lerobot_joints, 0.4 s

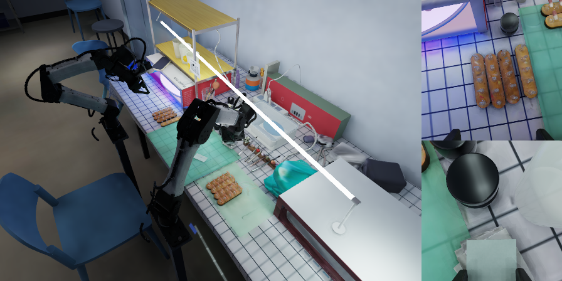R joints 18 124 87 -32 -23 -43, 432 -95 38, 18 48 -86, 92 -40 -3, 37. L joints -7 38 45 -59 2 3, 196 281 193, 61 -10 -79, -18 -98 -1, 56. Camera -133 -806 907, 39 60 -70, 84 -55 -1
{"right_j1.pos": 18.4, "right_j2.pos": 123.6, "right_j3.pos": 86.6, "right_j4.pos": -32.4, "right_j5.pos": -23.3, "right_j6.pos": -43.4, "right_grip.pos": 39, "left_j1.pos": -7.1, "left_j2.pos": 38.2, "left_j3.pos": 45.0, "left_j4.pos": -58.7, "left_j5.pos": 1.8, "left_j6.pos": 2.7, "left_grip.pos": 59}

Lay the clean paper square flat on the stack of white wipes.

{"right_j1.pos": 17.8, "right_j2.pos": 123.6, "right_j3.pos": 86.6, "right_j4.pos": -30.2, "right_j5.pos": -25.2, "right_j6.pos": -44.7, "right_grip.pos": 35, "left_j1.pos": -7.1, "left_j2.pos": 38.2, "left_j3.pos": 45.0, "left_j4.pos": -58.7, "left_j5.pos": 1.8, "left_j6.pos": 2.7, "left_grip.pos": 59}
